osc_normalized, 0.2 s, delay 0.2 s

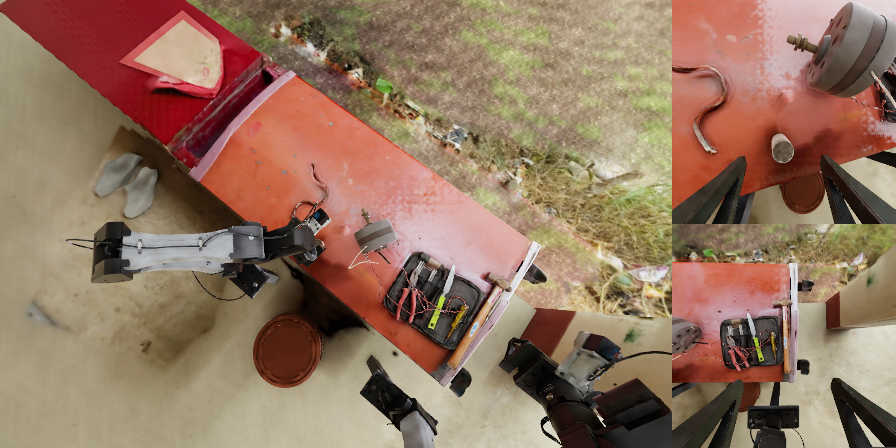R 269 -354 312, 47 -1 -88, 0 -100 1, 92. L 208 158 98, 51 -22 -83, -21 -97 13, 77. Camera 124 16 894, 19 15 -97, 63 -78 0

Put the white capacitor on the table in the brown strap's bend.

[0.000, 0.000, 0.000, 0.000, 0.000, 0.000, -1.00, -0.005, -0.019, -0.033, 0.000, 0.000, 0.000, -0.65]
